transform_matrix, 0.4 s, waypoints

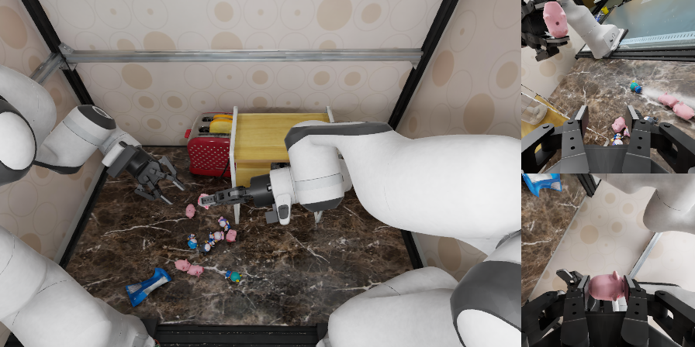R 256 59 316, -11 97 -20, -52 12 84, 38. L 338 184 234, -44 -76 -48, -53 65 -55, 43. Camera -137 -69 892, 64 1 -77, 2 -100 0
right matrix: -0.845 -0.524 -0.108 0.256 -0.197 0.118 0.973 0.059 -0.497 0.844 -0.203 0.316; gripper: 0.038
left matrix: -0.726 -0.529 -0.439 0.338 -0.012 0.648 -0.762 0.184 0.687 -0.548 -0.477 0.234; gripper: 0.043

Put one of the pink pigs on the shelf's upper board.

right matrix: -0.758 -0.587 -0.285 0.313 -0.525 0.290 0.800 -0.008 -0.387 0.756 -0.528 0.401; gripper: 0.000
left matrix: -0.920 -0.309 -0.243 0.393 -0.193 0.893 -0.406 0.190 0.342 -0.326 -0.881 0.163
